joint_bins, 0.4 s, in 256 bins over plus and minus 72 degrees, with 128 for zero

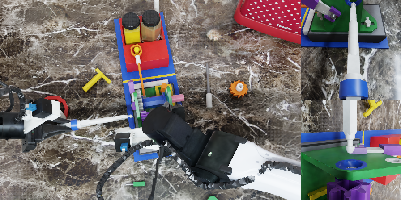R joints 60 82 49 -15 22 -53, 242 -10 119, 62 35 -70, 72 11 69, 21. L joints 10 82 41 -51 59 92, 225 195 106, 13 -86 -50, -99 -16 2, 12. Camera 1 -2 853, 36 1 -93, 0 -100 -1

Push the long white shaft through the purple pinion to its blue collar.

126 131 127 132 127 126 0 128 128 128 128 128 128 0
